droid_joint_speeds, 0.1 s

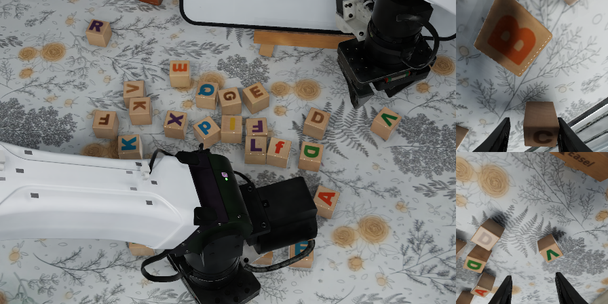R joints 24 117 99 -72 1 0, 360 -152 87, -1 -1 -100, 39 -92 1, 47. L joints -69 98 60 -53 0 -17, 103 43 25, -1 3 -100, -79 -61 -1, 50. Camera -99 -1 724, 49 5 -87, 7 -100 -2

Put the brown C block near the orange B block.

[0.00, 0.00, 0.00, 0.00, 0.00, 0.00, 0.49, -0.02, 0.01, 0.00, 0.00, -0.02, -0.02, 0.47]
